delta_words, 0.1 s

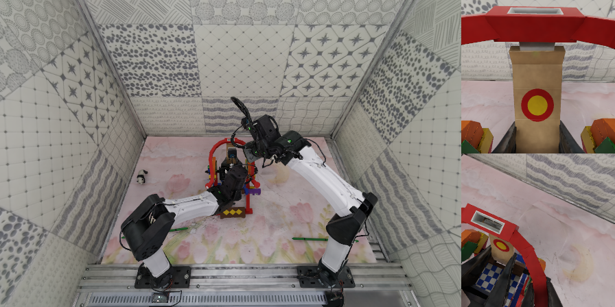R 78 575 497, -25 73 63, 89 -9 45, 14. L 6 659 509, -3 19 98, 100 0 3, 40. Camera 881, 0 77 64, 100 0 0

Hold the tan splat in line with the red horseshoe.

R right 1 down 2 near 1 tipnear 1 close 14 L right 0 tipaway 0 open 16
